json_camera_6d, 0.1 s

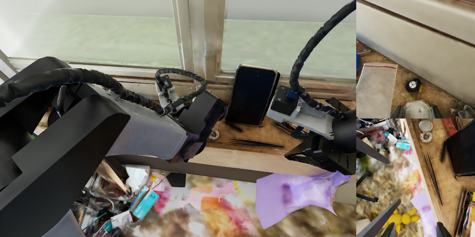R 208 48 414, -34 29 89, 44 -79 43, 43. L -22 -16 617, -26 -33 91, 92 -37 13, 31. Camera 536, -9 -49 -87
{"right": {"position": [0.208, 0.048, 0.414], "rotation": [-0.829, -0.541, -0.143, 0.440, -0.789, 0.429], "gripper": 0.043}, "left": {"position": [-0.022, -0.016, 0.617], "rotation": [-0.294, -0.867, -0.403, 0.920, -0.371, 0.128], "gripper": 0.031}}

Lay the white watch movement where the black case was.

{"right": {"position": [0.208, 0.048, 0.414], "rotation": [-0.829, -0.540, -0.143, 0.440, -0.789, 0.429], "gripper": 0.044}, "left": {"position": [-0.019, -0.024, 0.609], "rotation": [-0.315, -0.859, -0.403, 0.917, -0.385, 0.105], "gripper": 0.026}}
